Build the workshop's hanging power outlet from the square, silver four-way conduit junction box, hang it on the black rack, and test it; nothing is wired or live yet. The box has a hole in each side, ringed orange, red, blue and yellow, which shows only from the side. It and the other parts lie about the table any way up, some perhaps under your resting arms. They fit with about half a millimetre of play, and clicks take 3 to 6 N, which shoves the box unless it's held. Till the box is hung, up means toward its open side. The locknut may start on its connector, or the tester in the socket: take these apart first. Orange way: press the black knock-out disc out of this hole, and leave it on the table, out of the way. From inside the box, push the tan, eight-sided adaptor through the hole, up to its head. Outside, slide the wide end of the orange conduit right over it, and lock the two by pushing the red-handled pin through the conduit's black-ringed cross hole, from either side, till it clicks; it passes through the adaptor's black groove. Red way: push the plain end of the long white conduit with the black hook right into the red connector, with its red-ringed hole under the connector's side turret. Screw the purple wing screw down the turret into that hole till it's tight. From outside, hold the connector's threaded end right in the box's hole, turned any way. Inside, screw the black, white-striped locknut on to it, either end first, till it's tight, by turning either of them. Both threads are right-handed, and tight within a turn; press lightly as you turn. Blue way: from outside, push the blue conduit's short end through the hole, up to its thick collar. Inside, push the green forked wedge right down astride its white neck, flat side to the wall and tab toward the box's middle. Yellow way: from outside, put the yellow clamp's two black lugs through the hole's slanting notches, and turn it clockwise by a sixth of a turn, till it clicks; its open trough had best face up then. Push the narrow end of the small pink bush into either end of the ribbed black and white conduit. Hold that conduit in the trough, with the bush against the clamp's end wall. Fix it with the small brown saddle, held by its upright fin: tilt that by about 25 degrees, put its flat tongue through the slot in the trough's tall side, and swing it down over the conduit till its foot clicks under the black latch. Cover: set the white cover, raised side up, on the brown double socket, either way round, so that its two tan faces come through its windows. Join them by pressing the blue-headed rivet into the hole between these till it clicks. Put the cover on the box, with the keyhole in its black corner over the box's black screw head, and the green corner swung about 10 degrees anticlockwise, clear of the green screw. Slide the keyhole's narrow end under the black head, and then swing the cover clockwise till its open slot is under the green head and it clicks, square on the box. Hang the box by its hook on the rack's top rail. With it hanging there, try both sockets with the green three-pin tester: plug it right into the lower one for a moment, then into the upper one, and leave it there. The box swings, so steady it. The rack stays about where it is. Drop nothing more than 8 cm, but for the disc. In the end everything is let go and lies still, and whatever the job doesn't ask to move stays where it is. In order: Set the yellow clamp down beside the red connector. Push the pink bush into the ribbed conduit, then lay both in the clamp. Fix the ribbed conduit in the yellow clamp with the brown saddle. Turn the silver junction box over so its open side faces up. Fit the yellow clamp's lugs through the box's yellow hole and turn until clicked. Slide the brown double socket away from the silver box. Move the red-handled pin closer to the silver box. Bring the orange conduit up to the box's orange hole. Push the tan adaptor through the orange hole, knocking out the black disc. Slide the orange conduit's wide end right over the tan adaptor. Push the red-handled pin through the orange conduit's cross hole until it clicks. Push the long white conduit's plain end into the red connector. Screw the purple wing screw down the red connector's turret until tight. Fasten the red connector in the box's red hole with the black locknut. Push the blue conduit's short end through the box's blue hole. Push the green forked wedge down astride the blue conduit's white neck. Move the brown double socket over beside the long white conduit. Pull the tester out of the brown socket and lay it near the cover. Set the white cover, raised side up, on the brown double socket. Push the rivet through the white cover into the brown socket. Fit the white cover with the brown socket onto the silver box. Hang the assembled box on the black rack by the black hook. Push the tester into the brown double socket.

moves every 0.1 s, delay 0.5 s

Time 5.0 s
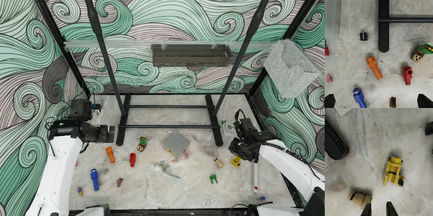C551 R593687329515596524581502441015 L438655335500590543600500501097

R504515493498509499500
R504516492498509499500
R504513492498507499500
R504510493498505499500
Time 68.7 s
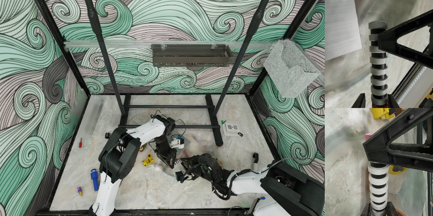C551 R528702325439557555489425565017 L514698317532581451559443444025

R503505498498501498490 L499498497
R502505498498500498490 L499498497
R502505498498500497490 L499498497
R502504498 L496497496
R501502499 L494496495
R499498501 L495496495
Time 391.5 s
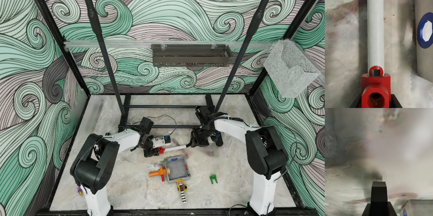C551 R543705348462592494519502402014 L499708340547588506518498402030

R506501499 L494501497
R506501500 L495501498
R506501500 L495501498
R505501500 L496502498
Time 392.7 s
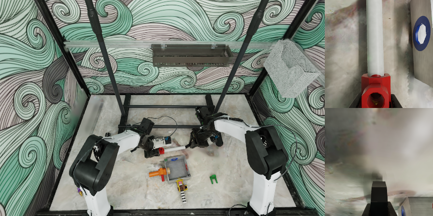C551 R542705347460591492520500402014 L499707339547588507516499401030

R501500502
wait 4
L504499500
L506499500
L507499500
L507498501
L509498502501500498490
L510498502
L511497503
R499500500 L512497503
L514497504
R498499501 L515496504501501497490
R498499501 L516496505501501497490
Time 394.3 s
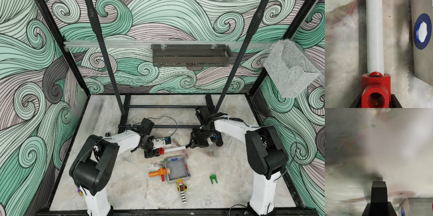C551 R542705347461592492520500402014 L499708339546589507517499401030

R498499502 L517496505501501496490
R496499501501499501490 L519493507502502495490
R494500499 L521491509503502494490
R494499502 L521492506502502494490
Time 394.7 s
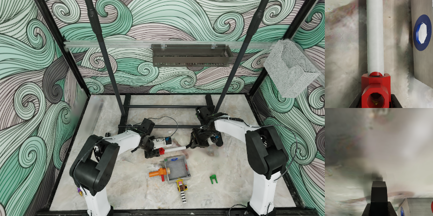C551 R543705347461592492519500402014 L499708339545589507517499401030

R494498504502500502490 L521493504501503494490
R493497504502500503490 L519495503501503495490
R492496505502500504490 L518496502500503495490
R491496503502499504490 L517496504501502495490
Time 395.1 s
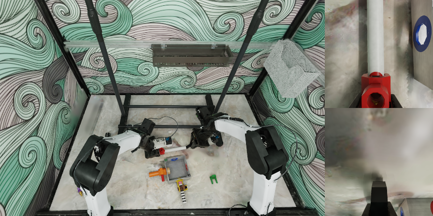C551 R543705347461592492519499402014 L499708339545589507517499402030

R489495501502499504490 L516496506501501496490
R490496500501498504490 L516495509502501496490
R491497498500498503490 L516494512504501495490
R492498497500498502490 L517492513504501495490
R493499497 L518491513504501494490
R492498498500498503490 L519491512504502494490
R491498498500498503490 L520491510504502494490
R489497499501498504490 L521492509503503493490
R488496500501498504490 L522492508503503493490
R491497501501499503490 L519493508502502494490
R494498502 L516494507502501495490
R495498502501500502490 L514495507502501496490
R497498502 L512497506501501497490
R499499502501500501490 L509498505500500498490
R499499502 L509499505
R499499502 L509499505
R498499502 L509499505
R498499502 L509499505
R498499502 L509498505
R499499501 L509499504
R498499500 L508498503
R497499499 L507498501
R496499499 L505498501
R496499499 L505498501
R496499499 L504498501
R496499499 L504498501
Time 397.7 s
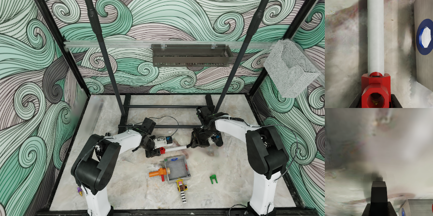C551 R544705347462592493519500402014 L500708340545589507518499402030

R496499499 L504498501
R496499499 L504498501
R496499499 L504498501
R495499499 L505497501
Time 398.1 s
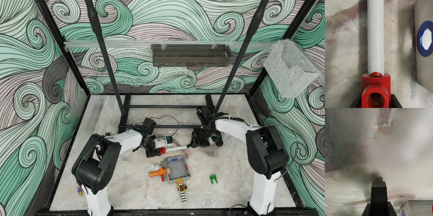C551 R544705348462592493519500402014 L500708340545589507518499402030

R494498499 L506497501501502498490
R493498498500499502490 L507496500501502497490
R492498498500498503490 L508496500502503497490
R491497498500498503490 L509495500502503496490
R490497497500498504490 L510495500502503496490
R490497497500497504490 L511494500502504496490
R489496497500497505490 L512494500503504495490
R488496497500497505490 L512493501503504495490
R487496496500497505490 L513493501503505494490
R487496496500497505490 L513493501503505494490
R487496497500497505490 L513493501503505494490
R487496497500497505490 L513493501503505494490
R487496496500497505490 L513493501503505494490
R487496497500497505490 L513493501503505494490
R487495497500497505490 L513493501503505494490
R487496496500497505490 L513493501503505494490
R487496496500497505490 L513493501503505494490
R487496497500497505490 L513493501503505494490
R487496496500497505490 L513493501503505494490
R486495497500497506490 L514492502503505494490
R485495496500497506490 L514491502504505493490
R485495496500497507490 L515491502504505493490
R484494496500496507490 L516490502504505493490
R483494496500496508490 L516490503504505492490
R483493496500496508490 L517489503504506492490
R482493496499496509490 L518489503504506491490
R481493496499496509490 L518488504505506491490
R481492496499496509490 L518488504505506491490
R484493497499497508490 L513490504504505493490
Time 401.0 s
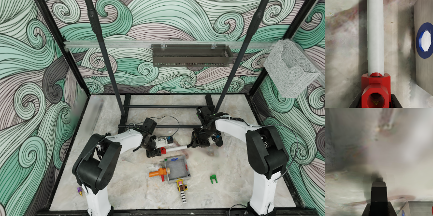C551 R544705348463593493519501402014 L501708340545589507518498402030

R484493497499497509490 L514490504505505492490
R483492497499497509490 L514489504505505492490
R483492497499497509490 L514489504505505492490
R483492497499497509490 L514489504505505492490
R483492497499497509490 L514489504505506492490
R483492497499497509490 L514489504505506492490
R483492497499497509490 L514489504505505492490
R483492497499497509490 L514489504505505492490
R483492497499497509490 L514489504505505492490
R483492497499497509490 L514489504505505492490
R483492497499497509490 L514489504505506492490
R483492497499497509490 L514489504505506492490
R486494497499497507490 L511492503504504494490
R488496497499498505490 L509495502503503495490
R490498497499498503490 L506498502503502497490
R493500498499499501490 L504501501502502498490
R493500498 L504501501502502498490
R495501498499499500490 L502503500502501500490
R497502498499500499490 L500504500502501501490
R498503498 L498505500
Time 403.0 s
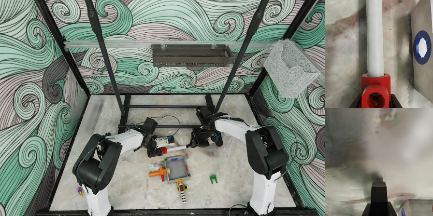C551 R543705347461592493520501402014 L503707340547588506517498402030

R498504498 L499505500
R497504498 L499505500
R497505498 L499506500
R497506498 L498507500
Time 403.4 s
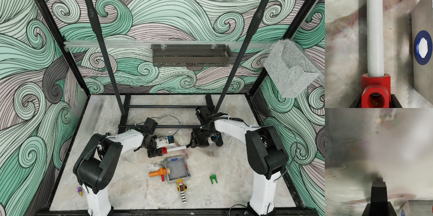C551 R543705347462592493520501402014 L503708340547588506518497402030

R497506498 L498507499
R497507497 L498507499
R496507497 L498507499
R496507497 L498507498
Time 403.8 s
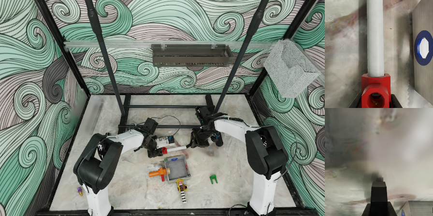C551 R543705347463593494520501402014 L503708340547588506519497402030

R496507497 L498507498
R496507496 L497507498
R496507496 L497507498
R496506496 L497506497
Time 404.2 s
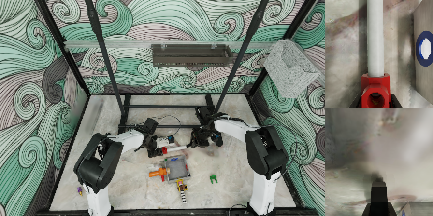C551 R543705348463593494520502402014 L503708340547588507519497402030

R496506496 L497506497
R496506496 L497506497
R496505496 L497504497
R497503497 L498503498
R497503497 L498503498
R500503499499500500490 L497502498500500501490
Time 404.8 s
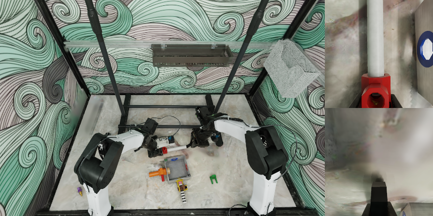C551 R544706348464593495520502402014 L503709340547588507519498402030

R503502500499501499490 L496501499
R506502501500501498490 L495501499499499501490
R506502501 L495501499
R506502501 L495501499
R506502501 L495501499
R506502501 L495501499
R506501501 L495501499
R506501501 L495501499
R506502501 L495501499
R503501500 L497501499
R500501499500500500490 L499501499499500501490
R497501498 L500501499500501500490
R497501498499499500490
R497501498
R497501498
R497501498
R497501498
R497501498
R497501498
R498501498
R497501498
R497501498 L500501499500500500523
R497501498 L500501499500500500523
R497500498 L500501499500500500520
R501501500 L494504496497499503500
R503501501 L491505496496498504500
R503501501 L491505496496498504500
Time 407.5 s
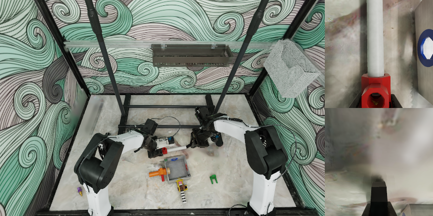C551 R543706348464593494520502402014 L503709340547588508518499402031

R503500501 L492504497497498503500
R503501501 L494503498498498503500
R503500501 L495502499
R502501501 L496502500
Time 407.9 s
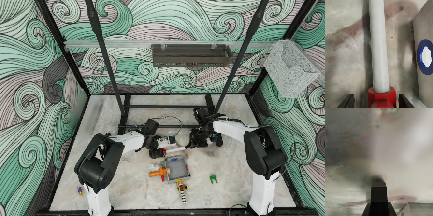C551 R542706347464593494522502402014 L506708341550586509516501401051

L493495501
L490488502
L485477501
L483466502
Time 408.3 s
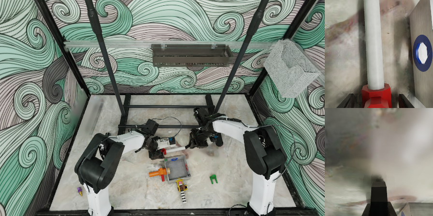C551 R542706347464593494521501402014 L505709339549587507516499401051

L482457501503499499500
L482454501503498498500
L480464497500494500500
L478474493497491501500
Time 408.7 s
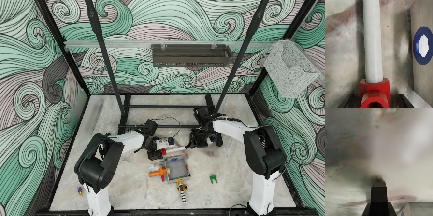C551 R542706347464593493521501402014 L502710338546589505518496402051

L473482489493486503500
L467486486491482504500
L463489483489479505495
L461491480489478505495
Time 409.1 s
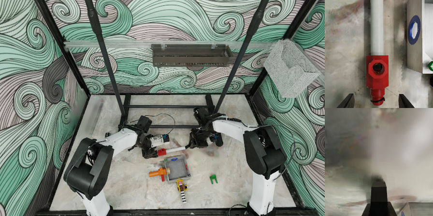C551 R542706347464593493521501402014 L495701338545589506521496402051

L461493480488478506494
L461493480488478506500
L461493480488478506500
L461494478488477506500
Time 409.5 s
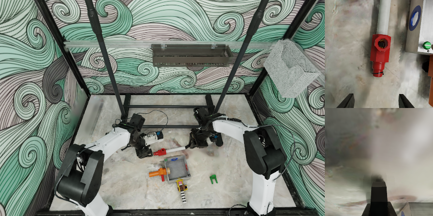C551 R542706347464593493521501402014 L487697336542591506534491406051

L462494477488477506495
L462495478488478506495
L462495478488478506500
L462496477487478507500
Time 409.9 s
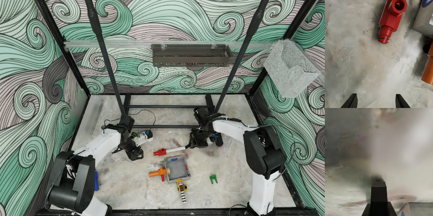C551 R542706347464593493521501402014 L474696331535593503555482418044

L462496476487478507500
L463496476487479507500
L462496476487479507493
L463496476487479507493
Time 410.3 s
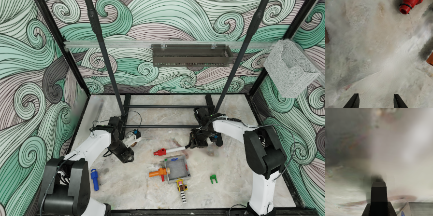C551 R542706347464593493521501402014 L462695326530595499573477436040

L463496476487479507495
L464497477487479507500
L464498478486479507500
L463498479486479507500
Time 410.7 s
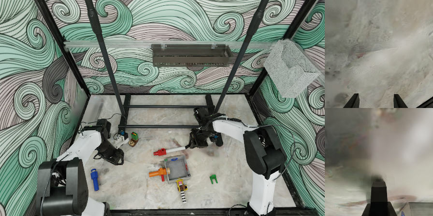C551 R542706347464593493521501402014 L450696321525597493587474458038

L463498480486479507500
L462497481487479507500
L463497480486479507500
L463497480486480507500
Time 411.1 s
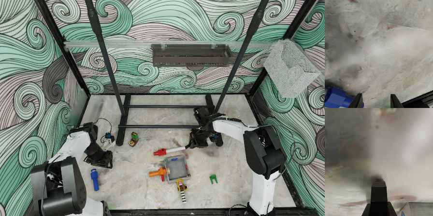C551 R542706347464593493521501402014 L438696315522597487595476482032

L463498479486480507500
L466498480487481507500
L476497484489486505500
L480496486490488504500
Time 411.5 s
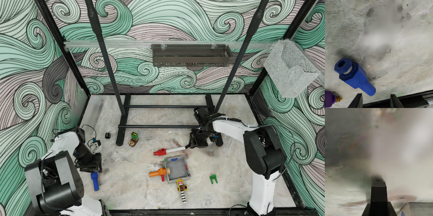C551 R542706347464593493521501402014 L427697310520596480598480504032

L483495488491489504500
L483495488492489504500
L486495488492491503500
L490495490493493502500
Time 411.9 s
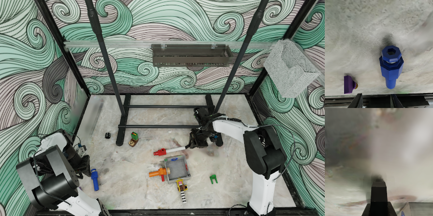C551 R542706347464593493521501402014 L414699304520594472595488530032

L491496491494494502500
L492496491494494502500
L491496491494494502500
L491496492494494502500
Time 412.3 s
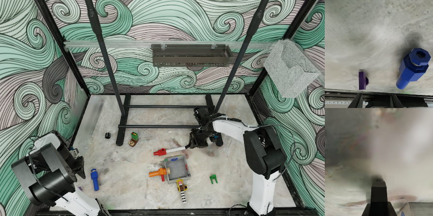C551 R542706347464593493521501402014 L408699302521593469591493541032

L492495492495495501500
L496494493495497501500
L498494494496498500500
L500494495496499500500
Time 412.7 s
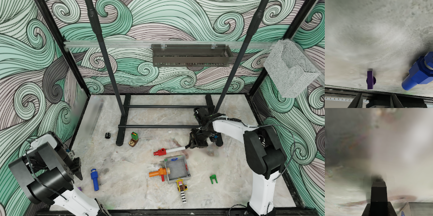C551 R542706347464593493521501402014 L405700300521592467589496546032

L500494495497499500500
L500494495497499500500
L500494495497499500500
L500495496
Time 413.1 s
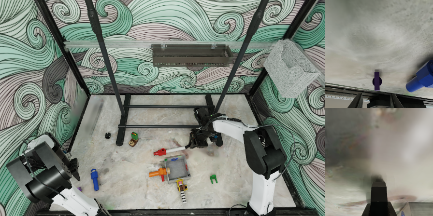C551 R542706347464593493521501402014 L403700299521591466587498550032

L500496497
L501498498
hold
hold
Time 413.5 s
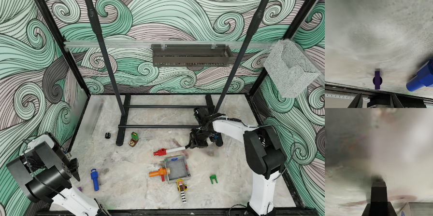C551 R542706347464593493521501402014 L403700299521591465587499550032

hold
hold
L502508497
L504514494500500500500
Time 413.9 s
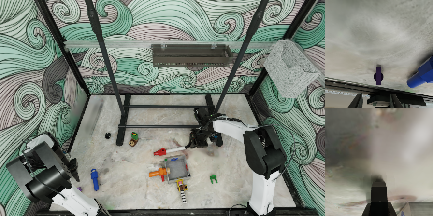C551 R542706347464593493521501402014 L403699298522590463586500551032

L504515494
L504517494
L502517497
L502517496501500501500
L501515497
L501515498
L502515497
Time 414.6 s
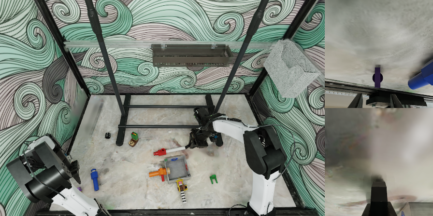C551 R542706347464593493521501402014 L405701296523589462586500551032

L502515497
L502514497
L501512498
L501510498
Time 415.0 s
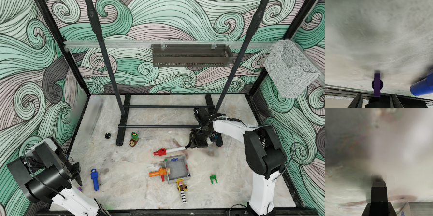C551 R542706347464593493521501402014 L406704295523590462586500551032

L501508499
L501507499
L501507498
L501507498
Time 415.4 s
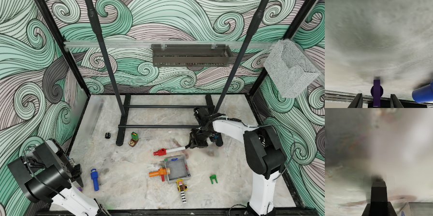C551 R542706347464593493521501402014 L406707294523590462586500551032

L501505499500500499468
L500503500501500499468
L500501501501500500488
L500501501501500500494
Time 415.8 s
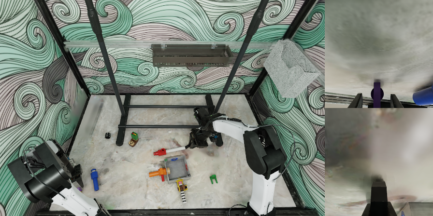C551 R542706347464593493521501402014 L406707294522590463586500551032

L500501501501500500494
L500501501501500500494
hold
hold
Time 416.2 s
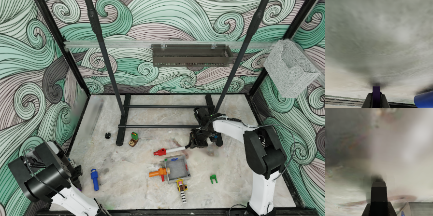C551 R542706347464593493521501402014 L406708294523590462586500552007

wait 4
L499489500
L500477500
L508470504503501501494
L517463508505503502494
L529466513509503503494
L540472516511504503494
L542480512509502501494
L542484513510500501494
L542486516511499502494
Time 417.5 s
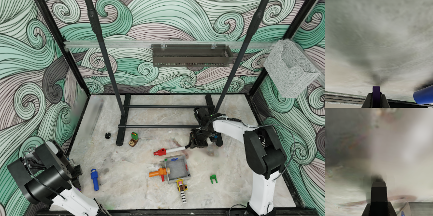C551 R542706347464593493521501402014 L407706294521591464586500551007

L543487518513499503494
L543486521515499503494
L542487523516498503494
L542488523516498503494
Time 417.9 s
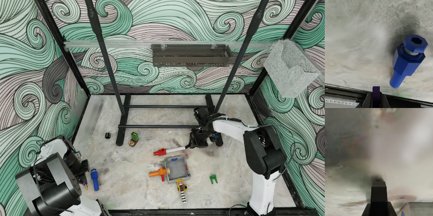C551 R542706347464593493521501402014 L416699299514595474590499544007

L542488523516498503494
L542488523516497503494
L541488524517496503494
L540489524517496504494
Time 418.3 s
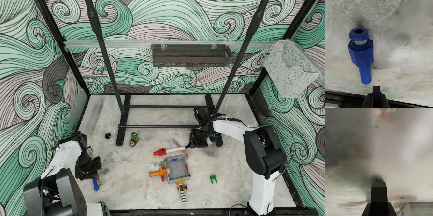C551 R542706347464593493521501402014 L429696304510598485592497539007

L539489524517496504494
L538489525518496504494
L537488526518496504494
L537487528519496504494
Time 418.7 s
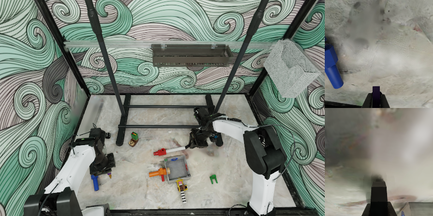C551 R542706347464593493521501402014 L443693310506600499594495533007

L537487528520496505494
L539486531520496504494
L540484534521496504494
L541481536522496503494
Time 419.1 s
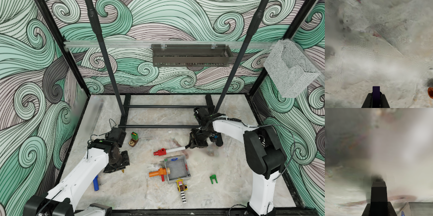C551 R542706347464593493521501402014 L457692315502599512596494529007

L542480537523497502494
L543480536523498502494
L543480535523498502494
L545480534523498502494
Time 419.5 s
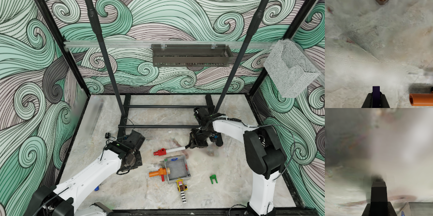C551 R542706347464593493521501402014 L469692319497597524597497524007

L546480534523499502494
L545479533523499501494
L532480526519498500494
L529480524518498499494
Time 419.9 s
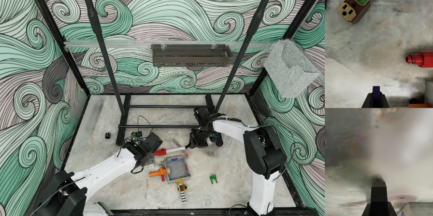C551 R542706347464593493521501402014 L480692325493593536598499522007

L527481522517498499494
L530483521516499499494
L529484519514499499494
L525483517513499499494
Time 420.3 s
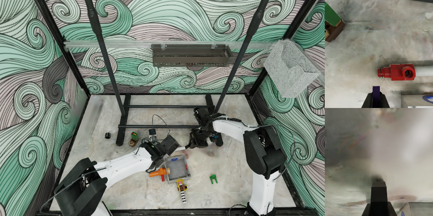C551 R542706347464593493521501402014 L494692333490585552598501517007

L519482515511499498494
L514486511510499497494
L511490509508499497494
L511494508507499498494
